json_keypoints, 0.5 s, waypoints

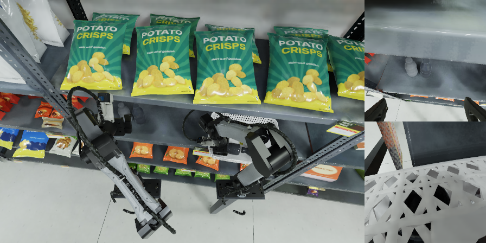R 196 -174 33, 9 -35 -93, 97 -17 16, 69. L 191 271 322, 84 -2 -55, -1 -100 2, 93. Camera -182 32 928, 50 0 -86, 1 -100 0
{"right": {"points": [185.5, -131.8, 144.6, 153.1, -166.6, 25.7, 239.9, -182.1, 40.1]}, "left": {"points": [91.0, 273.1, 387.8, 190.8, 214.0, 323.4, 191.9, 327.2, 320.8]}}

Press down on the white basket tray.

{"right": {"points": [188.2, -129.4, 145.1, 157.5, -162.5, 25.8, 241.5, -177.5, 39.7]}, "left": {"points": [90.9, 273.1, 387.9, 190.8, 214.0, 323.6, 192.0, 327.2, 321.1]}}
